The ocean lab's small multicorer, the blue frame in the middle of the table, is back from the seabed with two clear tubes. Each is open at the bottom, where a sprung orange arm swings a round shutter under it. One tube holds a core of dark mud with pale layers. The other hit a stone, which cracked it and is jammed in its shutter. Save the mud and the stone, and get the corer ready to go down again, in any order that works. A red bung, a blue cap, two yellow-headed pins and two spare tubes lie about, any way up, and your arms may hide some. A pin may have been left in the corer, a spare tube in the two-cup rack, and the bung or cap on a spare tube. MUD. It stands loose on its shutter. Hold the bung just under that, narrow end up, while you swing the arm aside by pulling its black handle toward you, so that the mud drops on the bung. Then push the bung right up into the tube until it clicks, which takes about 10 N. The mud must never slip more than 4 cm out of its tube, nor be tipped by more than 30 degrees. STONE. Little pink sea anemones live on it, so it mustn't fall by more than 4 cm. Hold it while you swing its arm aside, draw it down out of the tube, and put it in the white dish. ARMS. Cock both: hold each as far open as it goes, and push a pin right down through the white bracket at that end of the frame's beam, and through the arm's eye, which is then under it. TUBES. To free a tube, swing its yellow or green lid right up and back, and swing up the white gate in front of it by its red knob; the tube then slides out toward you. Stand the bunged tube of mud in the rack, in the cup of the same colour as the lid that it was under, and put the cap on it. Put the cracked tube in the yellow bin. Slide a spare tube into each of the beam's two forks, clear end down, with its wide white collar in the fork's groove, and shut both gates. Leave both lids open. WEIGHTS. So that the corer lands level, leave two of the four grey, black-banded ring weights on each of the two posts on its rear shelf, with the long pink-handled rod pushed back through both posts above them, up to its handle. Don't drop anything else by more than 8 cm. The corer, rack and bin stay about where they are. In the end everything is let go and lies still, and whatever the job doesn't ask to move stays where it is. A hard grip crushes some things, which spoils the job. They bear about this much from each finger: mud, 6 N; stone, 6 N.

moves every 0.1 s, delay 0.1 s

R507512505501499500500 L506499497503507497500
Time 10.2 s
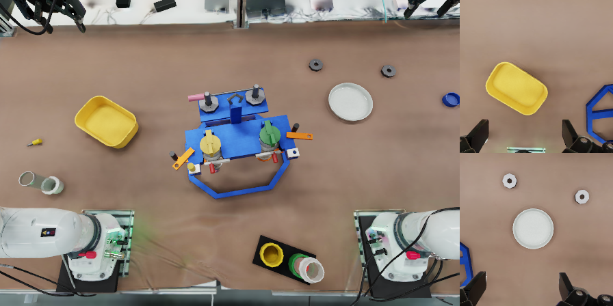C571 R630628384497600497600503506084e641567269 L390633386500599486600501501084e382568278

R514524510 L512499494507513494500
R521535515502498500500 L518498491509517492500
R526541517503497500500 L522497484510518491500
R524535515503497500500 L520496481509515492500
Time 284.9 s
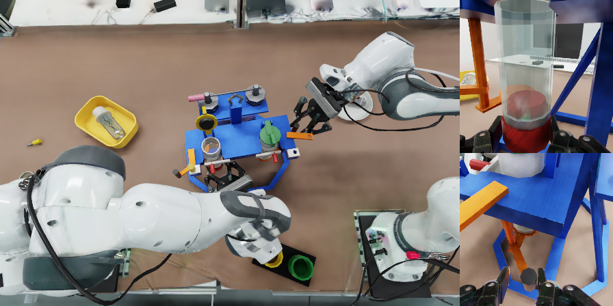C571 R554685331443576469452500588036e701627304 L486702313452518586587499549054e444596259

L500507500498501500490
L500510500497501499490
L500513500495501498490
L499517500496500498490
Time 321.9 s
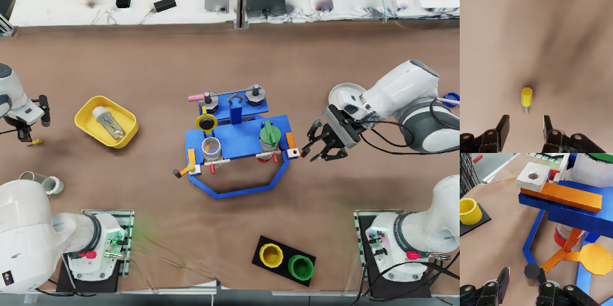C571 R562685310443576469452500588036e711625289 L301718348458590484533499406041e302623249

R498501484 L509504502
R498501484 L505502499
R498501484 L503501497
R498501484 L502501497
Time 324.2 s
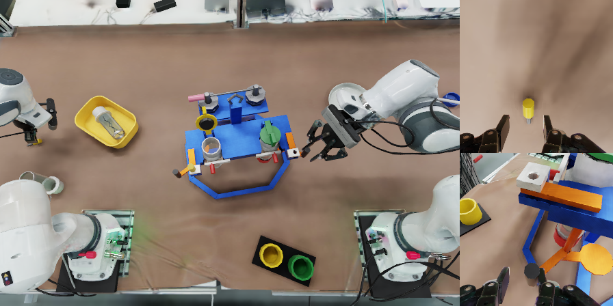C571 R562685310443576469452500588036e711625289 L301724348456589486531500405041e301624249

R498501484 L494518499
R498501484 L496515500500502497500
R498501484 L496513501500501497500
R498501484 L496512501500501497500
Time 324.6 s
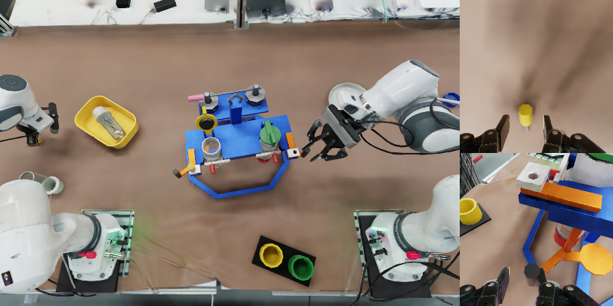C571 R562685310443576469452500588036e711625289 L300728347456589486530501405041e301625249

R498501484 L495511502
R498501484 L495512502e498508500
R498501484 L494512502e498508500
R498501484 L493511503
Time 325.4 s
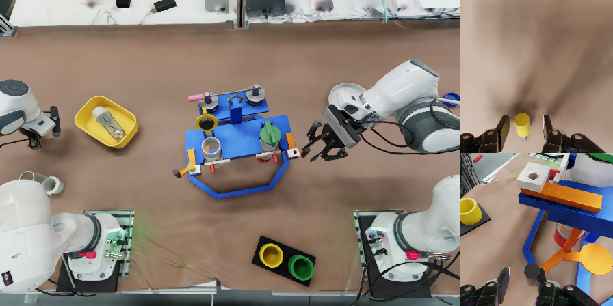C571 R562685310443576469452500588036e711625289 L299732346457589487530501405041e301627248

R498501484 L495503504
R498501484 L495503504
R498501484 L495503504
R498501484 L496503504
R498501484 L498502503
R498501484 L500502503
R498501484 L501501502
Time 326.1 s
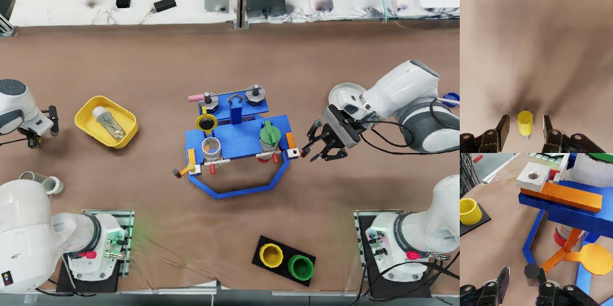C571 R562685310443576469452500588036e711625289 L297733347458590487530500405041e300627248

R498501484
R498501484
R498501484
R498501484
R498501484 L501500500500500500460
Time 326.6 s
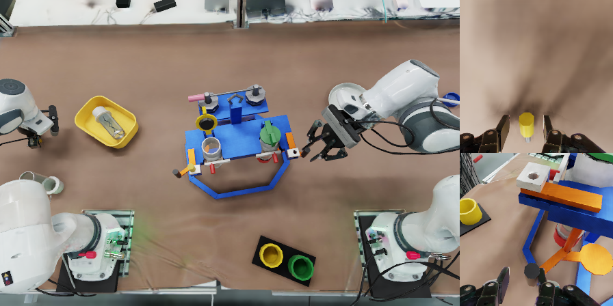C571 R562685310443576469452500588036e711625289 L297733347458590487530500405041e300628248

R498501484 L501500500500500500460
R498501484 L501500500500500500460
R498501484 L501500500500500500476
R498501484 L501500500500500500484
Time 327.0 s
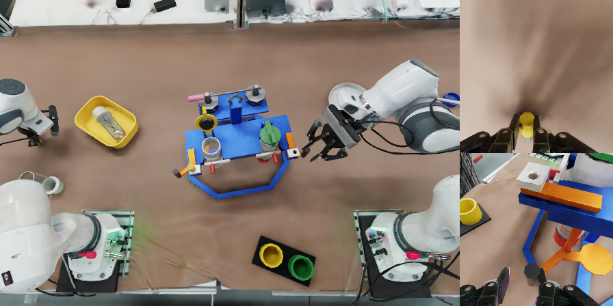C571 R562685310443576469452500588036e711625289 L297733347458590487530500405016e300628248

R498501484 L501500500500500500484
R498501484 L501500500500500500484
R498501484
R498501484
R498501484
R498501484
R498501484 L501488500
R498501484 L501475500
R498501484 L505463498
R498501484 L509455493
R498501484 L522453484499497497490
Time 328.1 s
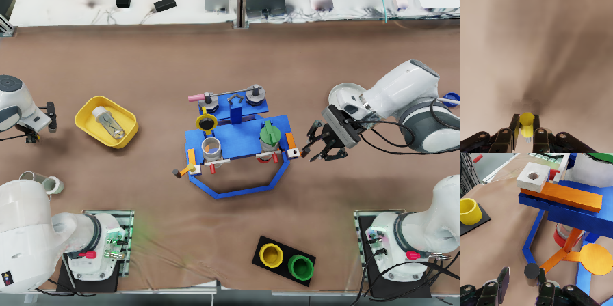C571 R562685310443576469452500588036e711625289 L298726350458590489529502404016e301627247

R498501484 L533454477499496496490e512468481
R498501484 L544455471499495496490e514465479
R498501484 L549455468499494496490
R498501484 L554453465499493497490
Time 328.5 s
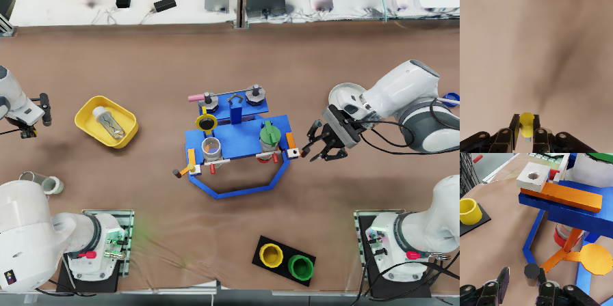C571 R562685310443576469452500588036e711625289 L308713348465593491532502405016e302623243

R498501484 L557452465499492498490
R498501484 L559452465499492498490
R498501484 L560453466499492498490
R498501484 L561455467498492498490e517466490
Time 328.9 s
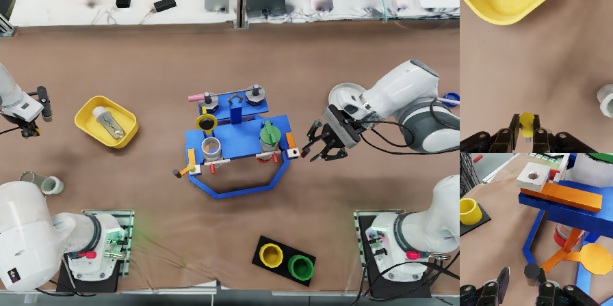C571 R562685310443576469452500588036e711625289 L325698342471595491537503407016e305619238

R498501484 L561456468498491498490e516468493
R498501484 L562457469498491498490
R498501484 L561458470498491499490
R498501484 L562459471498492499490
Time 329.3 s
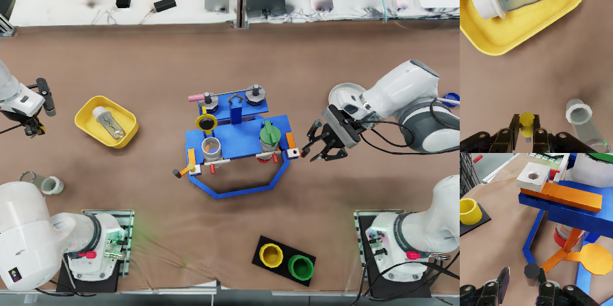C571 R562685310443576469452500588036e711625289 L343683337477597492544503410016e307614236

R498501484 L563460472498492499490
R498501484 L565460474498492499490
R498501484 L567460476498492499490
R498501484 L569461478498492499490
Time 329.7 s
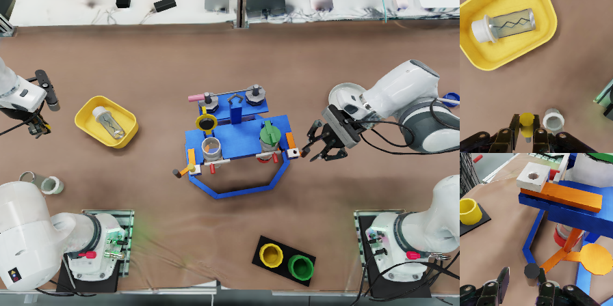C571 R562685310443576469452500588036e711625289 L360669331483598495550504413016e308611236

R498501484 L569460479498492500490
R498501484 L569459481497492500490
R498501484 L568458482497491500490
R498501484 L569458484497491500490
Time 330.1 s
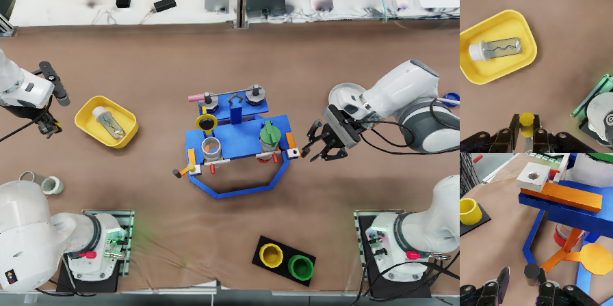C571 R562685310443576469452500588036e711625289 L378657326488599497555505417016e310606241

R498501484 L570458485497491501490
R498501484 L572459486497492501490
R498501484 L575460486498492501490
R498501484 L578462487498492501490
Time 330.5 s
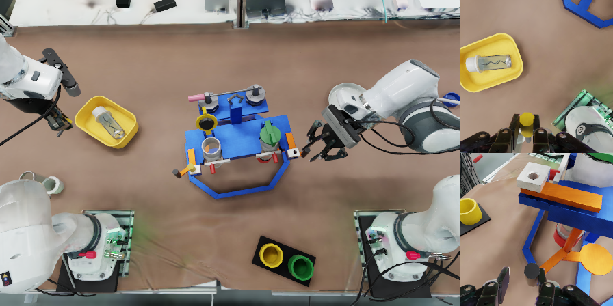C571 R562685310443576469452500588036e711625289 L396643322491600499561505421016e315597247

R498501484 L580463488499492500490
R498501484 L574469490499492501490
R498501484 L568474491498493501490
R498501484 L563479491498493501490
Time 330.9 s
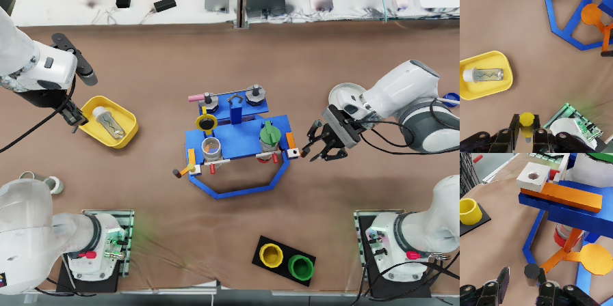C571 R562685310443576469452500588036e711625289 L413632320494600503565506424016e322588252

R498501484 L550488492497494501490
R498501484 L550489492497494501490
R498501484 L553489491498494500490
R498501484 L559486489498494499490e539473518
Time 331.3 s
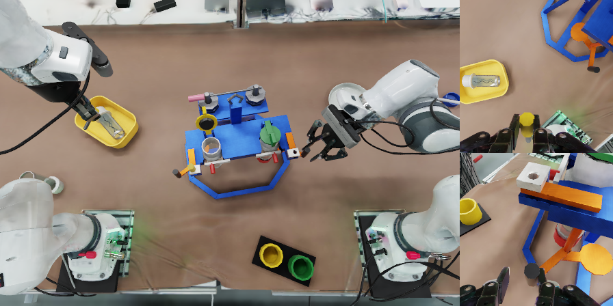C571 R562685310443576469452500588036e711625289 L423626319495600505568507427016e329582255

R498501484 L551491490498495500490
R498501484 L554492489498495501490
R498501484 L557492489498495501490
R498501484 L562491489499494500490
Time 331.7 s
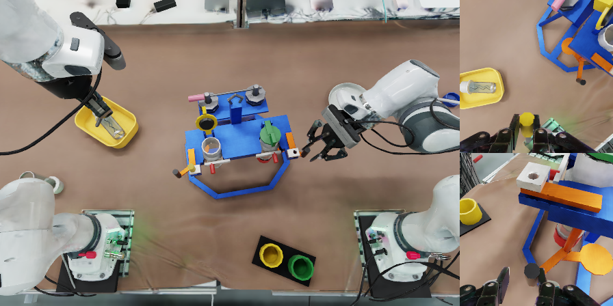C571 R562685310443576469452500588036e711625289 L434621318497600508570508429016e335578258

R498501484 L553495490499495501490
R498501484 L556496490499495501490
R498501484 L559496490499494500490
R498501484 L564495489500494499490
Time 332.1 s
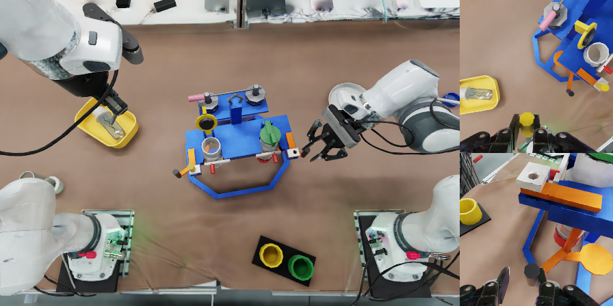C571 R562685310443576469452500588036e711625289 L444616317499599512572509431016e341574259

R498501484 L554499489499495500490
R498501484 L556501489499495500490
R498501484 L560502489500495500490
R498501484 L566502489500495499490
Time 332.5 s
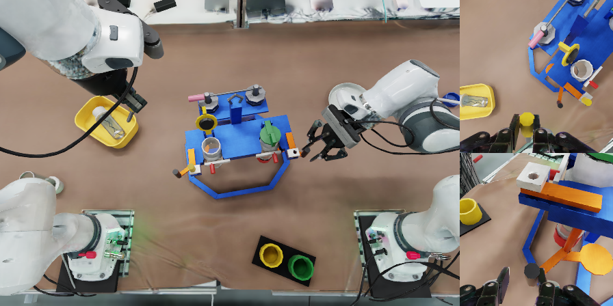C571 R562685310443576469452500588036e711625289 L455612316501599516574510433016e349571260

R498501484 L556505489499495500490
R498501484 L558507488500495499490
R498501484 L561508489501495498490
R498501484 L566508488502495497490
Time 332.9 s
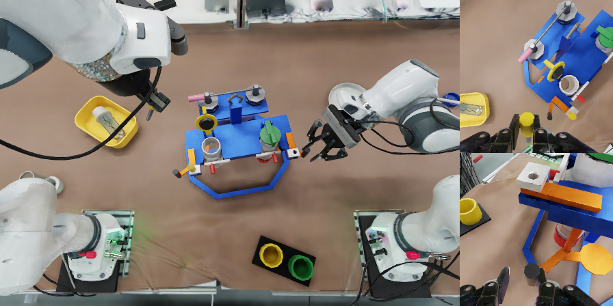C571 R562685310443576469452500588036e711625289 L467609315504598521576510436016e356568260

R498501484 L556511488500496499490
R498501484 L558514489501496499490
R498501484 L561516490502496498490
R498501484 L566517491504496497490
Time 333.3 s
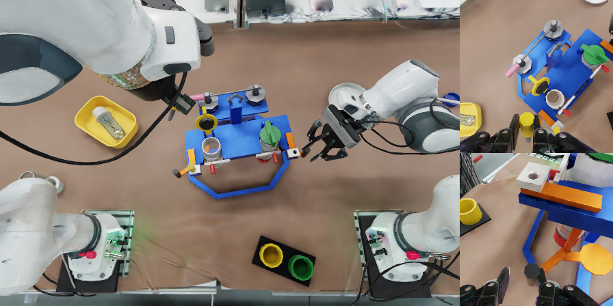C571 R562685310443576469452500588036e711625289 L479607314509596526577510437016e362567260

R498501484 L555518491503496498490
R498501484 L556520492504496498490
R498501484 L557522494506496497490
R498501484 L562524495508496496490
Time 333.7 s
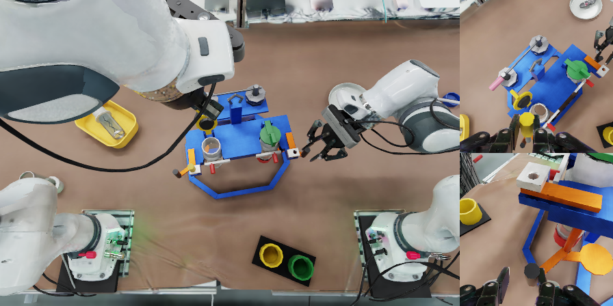C571 R562685310443576469452500588036e711625289 L491607312514594531579508439016e368565259

R498501484 L552524495506497498490
R498501484 L553528494506497497490
R498501484 L555531495507497496490
R498501484 L559533495509497494490
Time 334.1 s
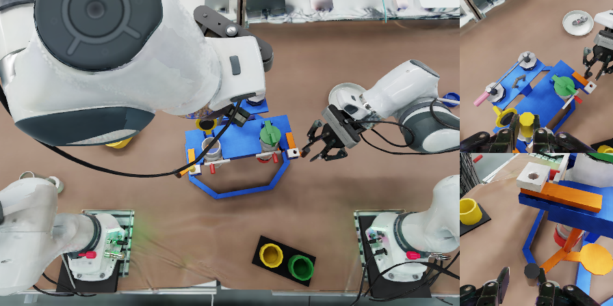C571 R562685310443576469452500588036e711625289 L503608311520590539579508440016e374565259

R498501484 L549534494507497497490
R498501484 L548540492507497496490
R498501484 L549543492507498494490
R498501484 L553546492509498492490
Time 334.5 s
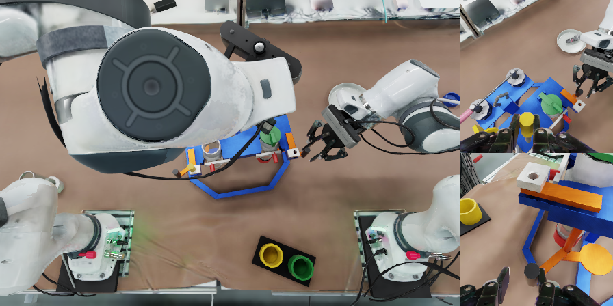C571 R562685310443576469452500588036e711625289 L516611311527584548580508441016e379565258

R498501484 L542544492506498495490
R498501484 L542548491506499495490
R498501484 L543550491507499493490
R498501484 L545551492508499492490
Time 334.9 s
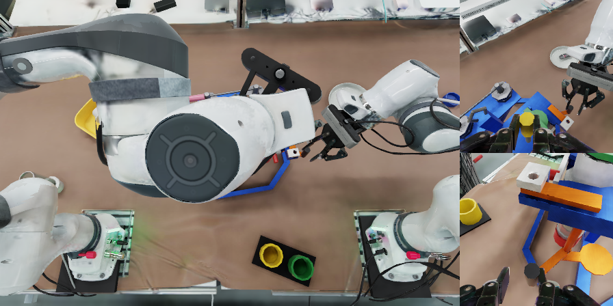C571 R562685310443576469452500588036e711625289 L526615309534576556581506441016e384565257

R498501484 L546557490508499491490
R498501484 L546560490508500490490
R498501484 L543561490507500490490
R498501484 L539561491506500491490
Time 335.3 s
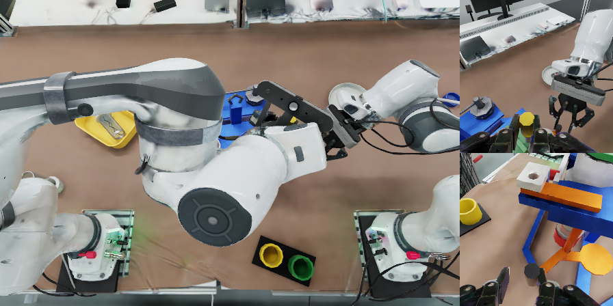C571 R562685310443576469452500588036e711625289 L538623307544563564581503441016e391565257

R498501484 L528552494502500495490
R498501484 L522551495500500497490
R498501484 L517549497500500498490
R498501484 L514544498
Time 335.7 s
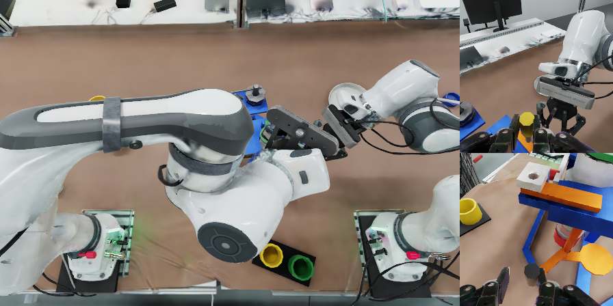C571 R562685310443576469452500588036e711625289 L544629306549556567580501440016e396566257

R498501484 L511548498
R498501484 L509549497497499501490
R498501484 L507549497497499501490
R498501484 L506546498497499501490
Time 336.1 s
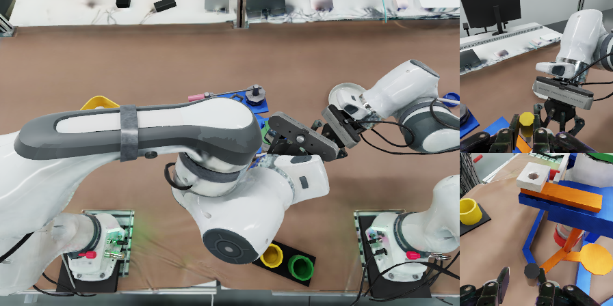C571 R562685310443576469452500588036e711625289 L546632306549555568580501440016e398567257

R498501484 L505545498496499501490
R498501484 L505544498496499501490
R498501484 L505545498496500501490
R498501484 L504546498496500502490
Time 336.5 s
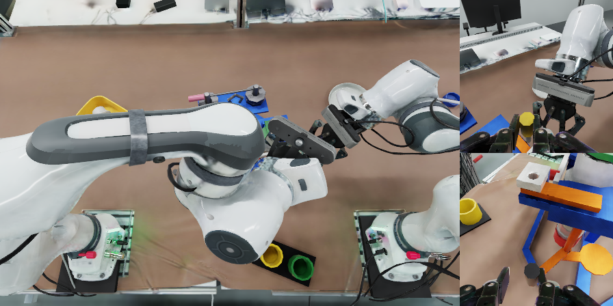C571 R562685310443576469452500588036e711625289 L546635306550554568580501440016e399567257

R498501484 L504546498496499502490
R498501484 L504543498496499502490
R498501484 L504540498496499501490
R498501484 L504538498496499501490
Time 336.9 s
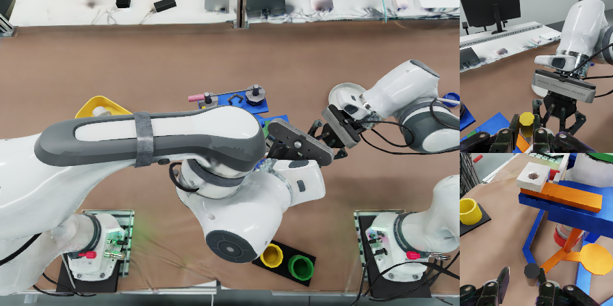C571 R562685310443576469452500588036e711625289 L546637305550554568580501440016e400567257

R498501484 L503537498496499502490
R498501484 L503537498496499502490
R498501484 L503537498496499502490
R498501484 L503537498496499502490
R498501484 L503537498496499502490
R498501484 L503537498496499502490
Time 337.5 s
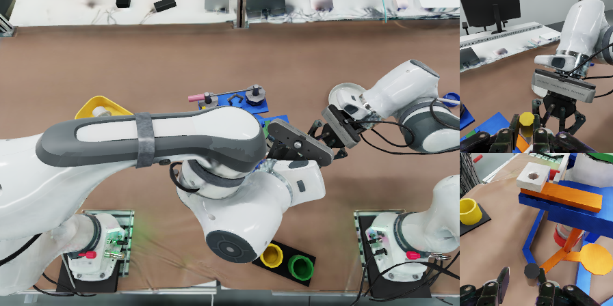C571 R562685310443576469452500588036e711625289 L546638305550555568580501441016e401567257

R498501484 L503533499497499502490
R498501484 L503524500
R498501484 L503511500
R498501484 L502501500
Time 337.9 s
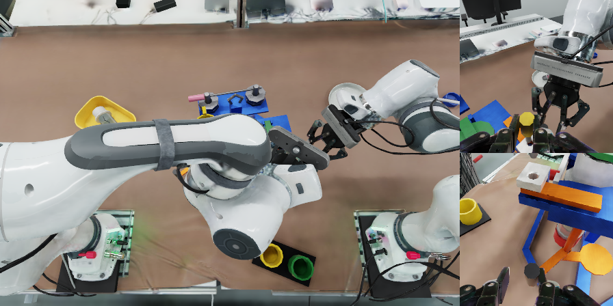C571 R562685310443576469452500588036e711625289 L546647305548558566581501441016e404568257

R498501484 L502495501
R498501484 L502495501
R498501484 L502495501
R498501484 L502495501
R498501484 L502495500
R498501484 L502495500
R498501484 L502495501
R498501484 L502495501
R498501484 L502495501
R498501484 L502498501
R498501484 L502501501
R498501484 L502504501
R498501484 L501507502
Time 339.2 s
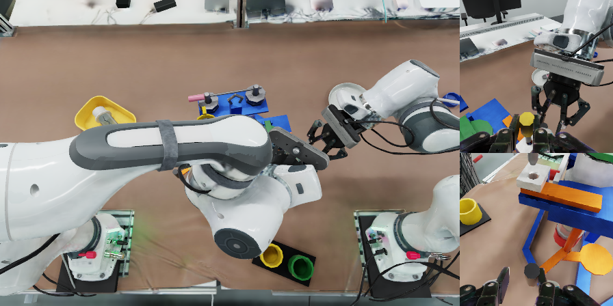C571 R562685310443576469452500588036e711625289 L547647305548557567581500441016e405568257

R498501484 L501507501
R498501484 L501507501
R498501484 L501505501
R498501484 L500503501
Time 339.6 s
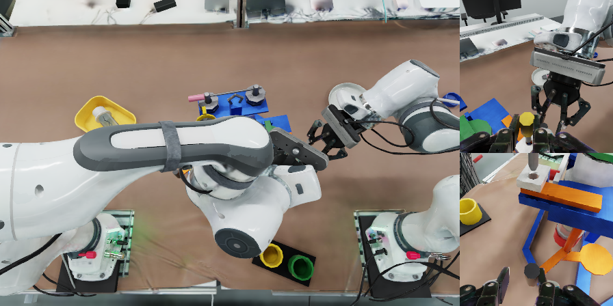C571 R562685310443576469452500588036e711625289 L547649305548557567581500441016e405569257

R498501484 L500502501
R498501484 L500502500
R498501484 L500502500
R498501484 L500502500
R498501484 L500502500
R498501484 L500502500
R498501484 L500502500
R498501484 L500502500
R498501484
R498501484
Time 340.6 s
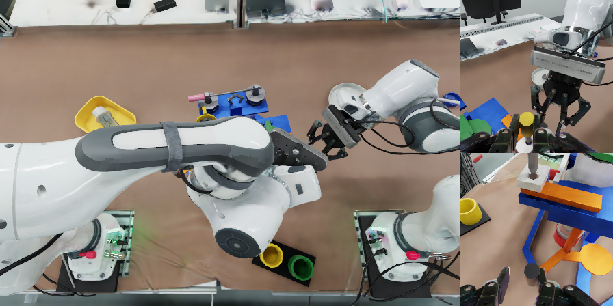C571 R562685310443576469452500588036e711625289 L547649305548557567581500441016e406569257

R498501484
R498501484
R498501484 L500503501
R498501484 L500507501
R498501484 L499512500
R498501484 L499516500
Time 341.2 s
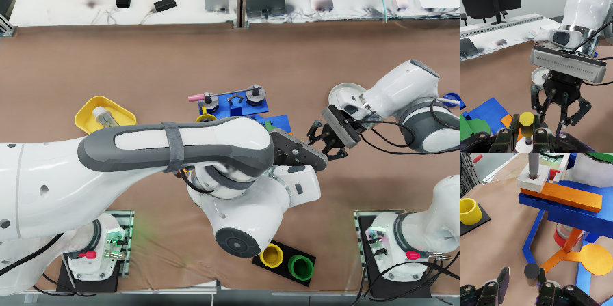C571 R562685310443576469452500588036e711625289 L547650306548557567581500441016e406569257

R498501484 L499518499
R498501484 L499517500
R498501484 L499514500
R498501484 L499508500
